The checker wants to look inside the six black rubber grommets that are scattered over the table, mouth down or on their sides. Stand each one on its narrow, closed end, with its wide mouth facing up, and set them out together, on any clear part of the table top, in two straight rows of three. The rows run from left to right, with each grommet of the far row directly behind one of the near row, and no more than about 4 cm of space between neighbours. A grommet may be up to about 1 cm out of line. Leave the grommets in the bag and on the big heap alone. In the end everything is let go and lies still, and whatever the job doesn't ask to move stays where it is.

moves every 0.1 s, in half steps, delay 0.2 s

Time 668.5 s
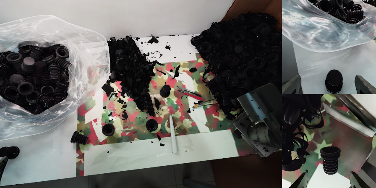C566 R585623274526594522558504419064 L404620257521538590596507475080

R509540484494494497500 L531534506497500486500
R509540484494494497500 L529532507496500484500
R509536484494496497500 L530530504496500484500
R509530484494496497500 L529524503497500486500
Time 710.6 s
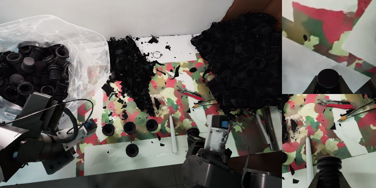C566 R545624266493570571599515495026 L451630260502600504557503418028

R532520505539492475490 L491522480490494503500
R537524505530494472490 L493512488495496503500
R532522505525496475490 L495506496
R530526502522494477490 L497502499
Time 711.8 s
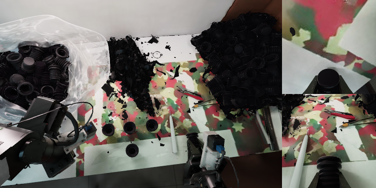C566 R546630267492552585600506506026 L450633257500600500559499420028

R523512497505500488490
R523512497505500488490
R521510497504500491490
R513504500
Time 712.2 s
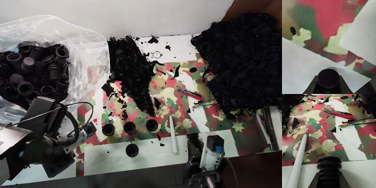C566 R548631267494551586600502506026 L450633257500600500559500420028

R507502501
hold
hold
hold
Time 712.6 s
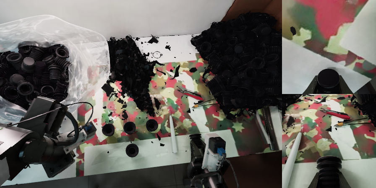C566 R549631267494550586600501506026 L450633257500600500559500420028

R500502500499500498540 L500500500500500500540
R500502500499500498540 L500500500500500500540
R500500500499500498527 L500500500500500500524
R499500498500500500505
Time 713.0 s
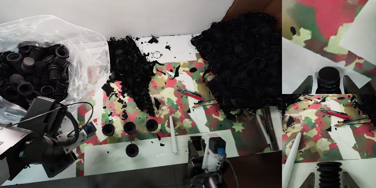C566 R549631267495550586600501506065 L450633257500600500559500420066

hold
R498500501
R500500500
hold
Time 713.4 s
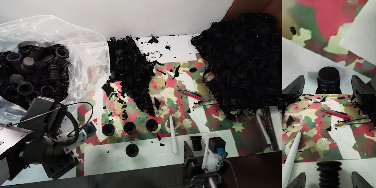C566 R550632266495551586600499506069 L450633257500600499559499420070

R495476503 L502476504
R492452507 L502452508
R481442508490500507500 L505444518510500490500
R469444510483500514500 L509444534526500481500
R474466507467500511510 L506458524531500469511
R478482505457500510510 L508472511530504463511
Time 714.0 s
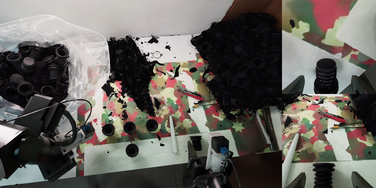C566 R551625267498555583600495506072 L449627257502600502561500421073

R475492504451498511505 L509490495528506460505
R472498504448496513500 L511496487527510458500
R473500501445494512500 L514496488528510455500
R470500500445494512500 L516494491530512454500
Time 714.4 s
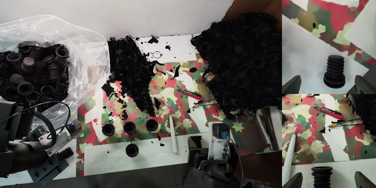C566 R552625268502571571600494503079 L447626258516597516564502423080

R468500499448492513500 L521496493532514455500
R469504497447492511500 L526498497534516454500
R474508494446492509500 L528498501535516456500
R471506493447494511500 L529496503537516455500
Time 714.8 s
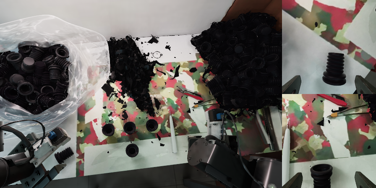C566 R552627268504589546600494503079 L445628256536588531566500424080

R469502494448494513500 L530494502539514454500
R469502497448494513500 L530494502539514454500
R469502497449496514500 L530494502539514454500
R470500498449496514500 L529492503541514455500
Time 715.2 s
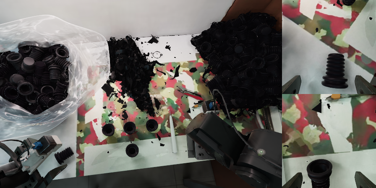C566 R552629267506598519600493504079 L446630256552574543565498424080

R473500496449496514500 L527490504539512458500
R471500497451498515500 L525486505536510467500
R470500498451498515500 L522486506531510477484
R470498500451500515500 L517488507524508485484
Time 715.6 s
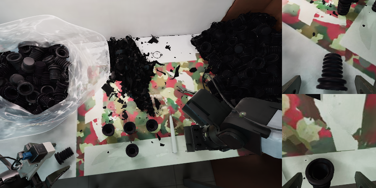C566 R552631266508599491600492505079 L447633256564558550563496423076

R471500505458500516500 L514488504518506490492
R472500506468500517500 L511486503512502493500
R474500507482500517485 L508486502510502493500
R477500508490502515485 L508486502510502493500
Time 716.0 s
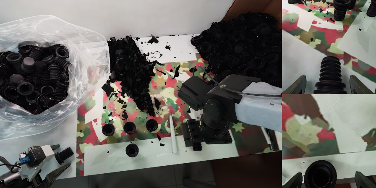C566 R552632265509595471600493507079 L448633256567554551562498421065

R481496508496502514492 L506486503510502493500
R482494510497504511500 L506486503510500493500
R482494510497504511500 L506488503506500494500
R483494511497504511500 L505492502
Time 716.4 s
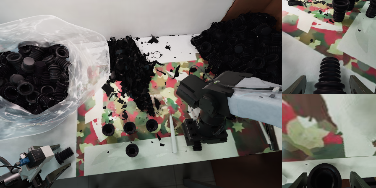C566 R551633265508595468600495508064 L449632256568552552561499421065

R485494510497504511500 L503494501
R488494507499504510500
R492496502498502505500
R494498501
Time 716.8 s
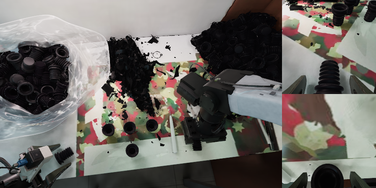C566 R550632266504594467600499507064 L449631257569550553561500421065

R497498504
hold
hold
hold
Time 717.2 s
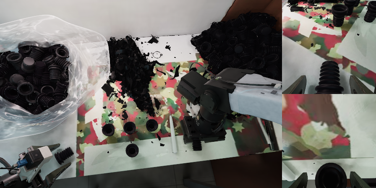C566 R549632266502594467600500506064 L449631257568550553561500421065

hold
R500502500500500500460 L500502500500500500460
R500502500500500500460 L500502500500500500460
R500500500500500500477 L500502500500500500478
R500500500500500500485 L500502500500500500486
R500500500500500500485 L500502500500500500486
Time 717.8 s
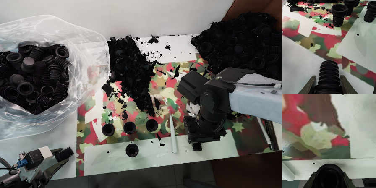C566 R549632266502594467600500506036 L449631257569550553561500421035

R500500500500500500485 L498502501500500500486
R497480504 L493480499
R495458507 L485458497
R495436507 L467432498506500506490
R496424505 L447416504517502514490
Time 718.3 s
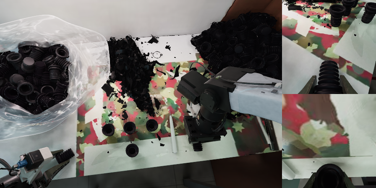C566 R549630266503594465600499506035 L451629253571550550562490422035

R497442504506500503490 L456442508521506518490
R495462507510500506490 L466474514523508522490
R496478505507500505490 L478492510517508518490
R498482501506500503490 L483494507509504513490
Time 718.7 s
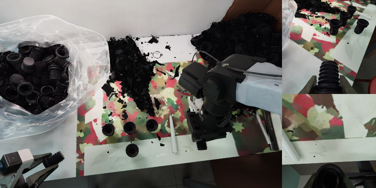C566 R549622266504593465600498506035 L446620253570548553562494422035

R498482501506500503490 L484494509507504512490
R498482501506500503490 L484494509506502511490
R498486501506500503490 L488494507504502507490
R500492500 L493496504
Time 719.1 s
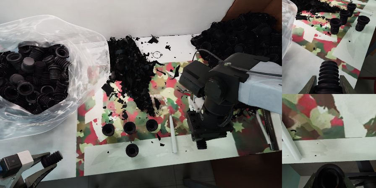C566 R549621266503594466600499506035 L445620253569549553561498421035

L496498502
hold
hold
hold
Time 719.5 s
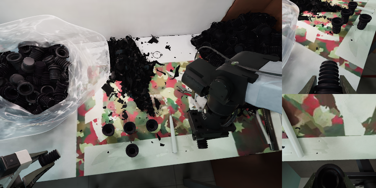C566 R548620267502595468600500506035 L444619254569550553561500421035

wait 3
R489502497509496504490 L518500504493498508490
R474504494518490508490 L535500506486496517490
R465502490527484512490 L554504503474492519490
R462502484533480514490 L565518490454482511490
R465504485535480515490 L561530487444474510490
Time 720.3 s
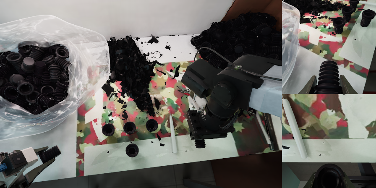C566 R545620267497597477599506511035 L448616257563557553556514418035

R466506487535480515490 L552536487442468515490
R467506486536480512490 L543538490443464522490
R469508485535482510490 L533532498450462529490
R470508487538482511490 L528518514459462534490
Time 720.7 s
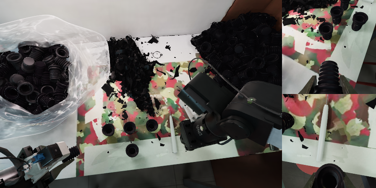C566 R537620266485599498596515525035 L461617254557572539554502416035

R471508488538482511490 L529510523465464537490
R471508488538482511490 L529510523468466538490
R472508490538482511490 L530508522474470539490
R472510490540482510490 L530508518474472539490
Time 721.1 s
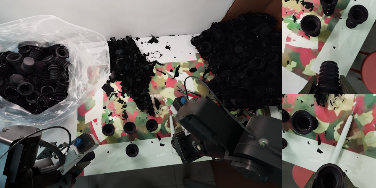C566 R529619264471594520589519541035 L470620254537590522561493421035

R473510492539482509490 L534504520477476537490
R473510492541482508490 L531506520479478537490
R473510492543480508490 L532506517479480537490
R475510491543480508490 L528512514479482537490
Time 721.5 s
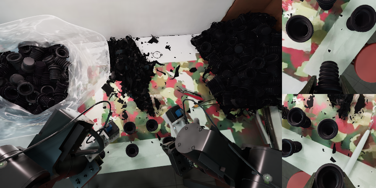C566 R522619263459585534583520552035 L476620255520598509567493426035

R476510493542480507490 L526516515481484536490
R477514492544482506490 L515526510481486536490
R477520492544480506490 L504532507481488533490
R492540493545482503490 L498534505486492528490
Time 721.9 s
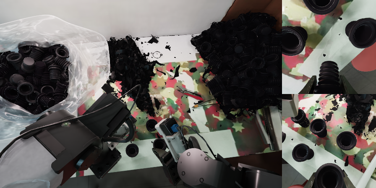C566 R514617261441565548573517566035 L481623256500600492573494431035

R507558496541484496490 L498532505490494524490
R518562495529488486490 L499524503495496516490
R518556495521490484490 L499520503500498512490
R509542495518490490490 L498518501502500508490
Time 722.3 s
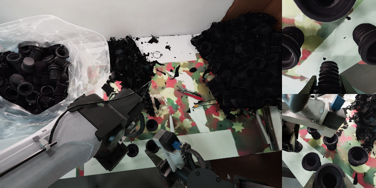C566 R512620262433551555568510573035 L481626257491598484575496434035

R509544495516490491490 L499520503502500508490
R512544493511492487490 L498520501502500508490
R512544493506496485490 L497518499502500508490
R508538493502498487490 L498514501502500508490
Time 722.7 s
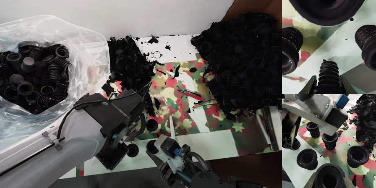C566 R512624262431545556564504576035 L481627257490598483575496434035

R506536494501498490490 L497514499502500508490
R506532494501498490490 L497514499502500508490
R506528494501498490490 L498514501502502508490
R508524493501498490490 L496512502503500505490
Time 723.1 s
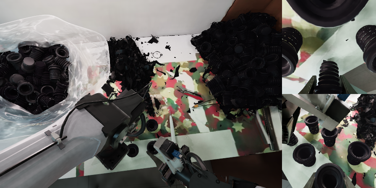C566 R512626262431545556564503577035 L481628256489598483575497434035

R506522494501498493490 L496506502
R506522494501498493490 L497502499
R506522494500498491490 L496502497
R506518494501500493490 L498502496
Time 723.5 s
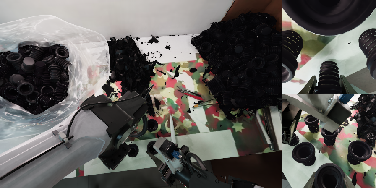C566 R512626262431546556564503577035 L481629257487598484575499434035

R503510496 L498502496
R504508498 L498502496
R504506498 L498502496
R504506498 L498502496
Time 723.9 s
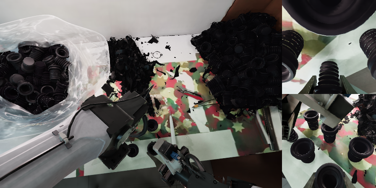C566 R513628261432547556564501577035 L481629257487598485575500434035

R504506498 L498502496
R502506499 L497502495
R502506499 L498502496
R502506499
R502506499
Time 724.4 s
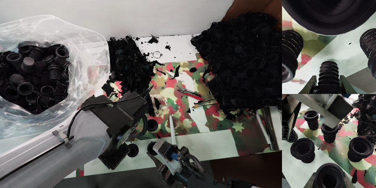C566 R513628261432546557564501577035 L481629257487598485575500434035

R502506499
R502504499
R502504499
R502504499
R502504499499498498530 L498502496498500501531
R502504499499498498530 L498502496498500501531
R499500498500498500518 L500500500500500500518
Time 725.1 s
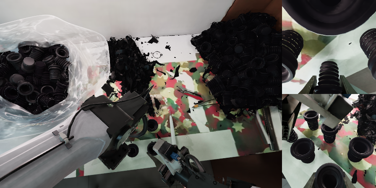C566 R514629261433548557564500577054 L480629256487598484575500434055

R492486502 L503496505
R490484503501500506500 L503496505
R492486502 L505496504
R496462497 L507472508
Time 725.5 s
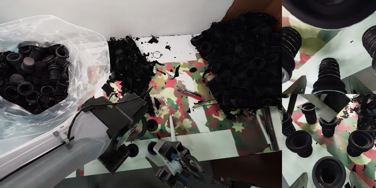C566 R514630261434549556564499577064 L480630256486598484575500434064

R502440492 L507450510
R509416488496500502500 L513430516510500490500
R511408487490500499500 L519424522522502481500
R509410495487500498500 L514422517526502477500
R499412503486502503500 L512426514528500476500
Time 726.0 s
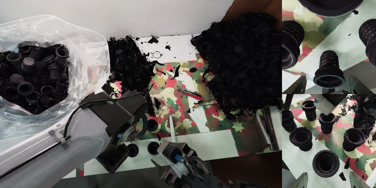C566 R521626258440559554563494577064 L480624256487598485575500434064

R507428508484502500500 L507434508526500477500
R513436511484502495500 L500444500525500479500
R515434510484502495500 L496450497523500480500
R513432511485502497500 L495452496522500481500
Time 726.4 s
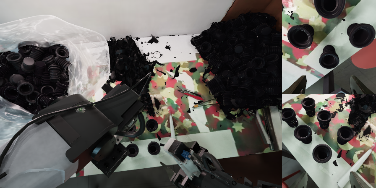C566 R526617258447571547563496577064 L481612258501600500575500434064

R513434511486500496500 L496454497522500481500
R515436510485498494500 L498456496522500481500
R514438508486498492500 L496460497522500481500
R512438509487498493500 L496462497522500481500
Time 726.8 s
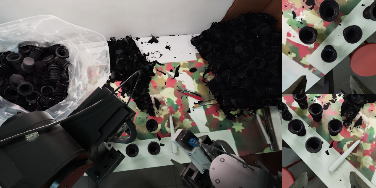C566 R532612258455580541564497576064 L481606257509599511575500434064

R512442509487498493500 L495468496522500481500
R512450509487498489500 L496470497522500481500
R507460510487498489500 L495480496514500488500
R503466510489498492500 L496490497508500493500
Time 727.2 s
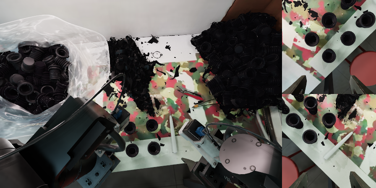C566 R537606259463587533565499576064 L481601257520595522575500434064

R502470508492498493500
R499474507494498497500
R498474508494498497500 L499496498
R502474508491500491500 L500496500
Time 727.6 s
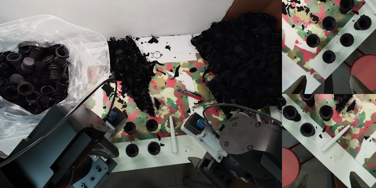C566 R539603259469591526564499577064 L481600257522595525575500434064

R502474508493500490500 L500496500
R497478511
R494482510
R493484508
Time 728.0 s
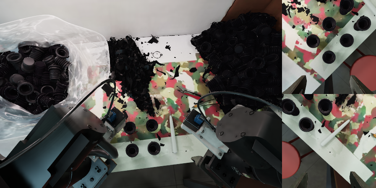C566 R540602259475594522563499577064 L481600257522594526575500434064

R495484507
R495484507
R495484507
R495488507
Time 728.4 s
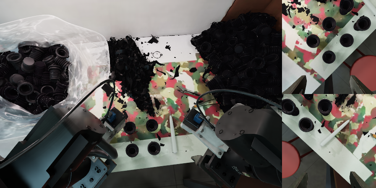C566 R540601259475595522563499577064 L481600257523594526575500434064

R497494504
hold
hold
hold
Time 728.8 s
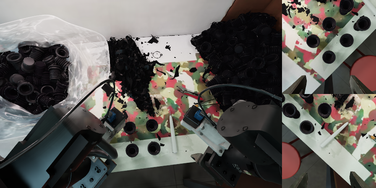C566 R539600260475594522564499577064 L481600257523594526575500434064

hold
hold
hold
hold
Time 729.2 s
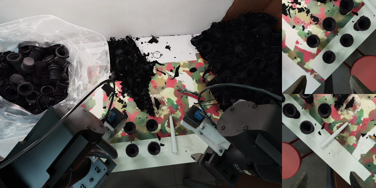C566 R539600260474594522564499577064 L481600257523594526575500434064

hold
hold
hold
hold
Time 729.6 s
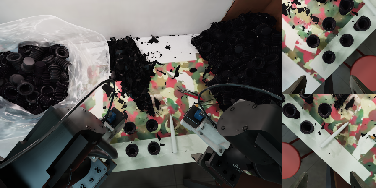C566 R539600260474594522564499577064 L481600257523594526575500434064

hold
hold
hold
hold
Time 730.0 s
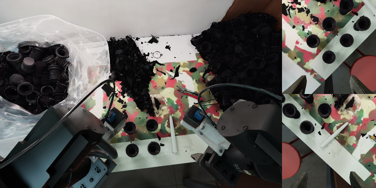C566 R539600260474594522564499577064 L481600257523594526575500434064

done
